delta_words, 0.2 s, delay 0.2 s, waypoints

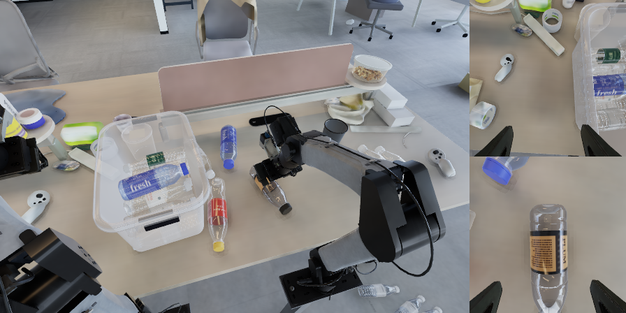R 121 608 477, -18 91 37, 90 0 43, 92. L -440 380 317, -17 84 52, 95 -1 32, 70. Camera 719, 0 74 67, 100 0 0

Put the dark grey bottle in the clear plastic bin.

R right 2 down 25 near 1 tipaway 0 open 1 L right 0 tipaway 0 close 1
